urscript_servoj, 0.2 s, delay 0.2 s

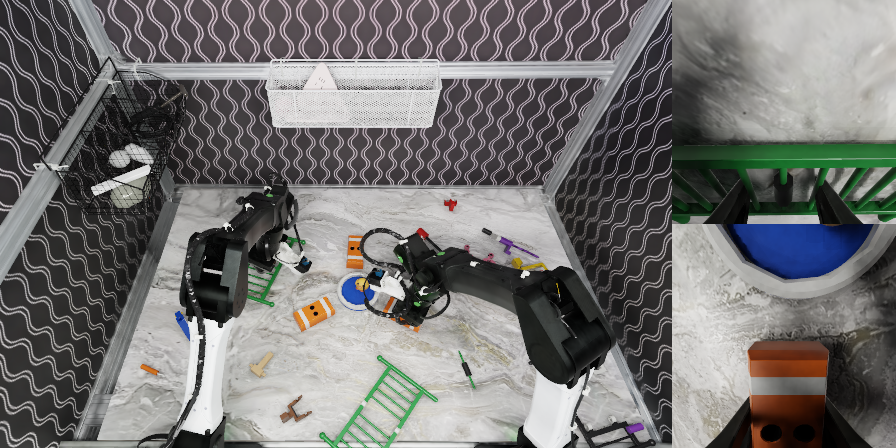R joints 31 109 68 -39 -8 -29, 311 -96 26, 10 21 -97, 87 -49 -2, 44. L joints -11 135 108 -61 -13 98, 458 250 15, 8 23 -97, -94 34 0, 48. Camera -125 56 891, 63 1 -78, 0 -100 -1
servoj([0.5386, 1.8942, 1.1938, -0.6872, -0.1358, -0.5077]) # right
rq_move(135) # right
servoj([-0.1977, 2.3586, 1.8906, -1.0721, -0.2350, 1.7126]) # left
rq_move(124) # left

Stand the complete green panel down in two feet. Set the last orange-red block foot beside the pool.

servoj([0.5376, 1.8809, 1.2054, -0.6903, -0.1349, -0.5043]) # right
rq_move(163) # right
rq_move(151) # left
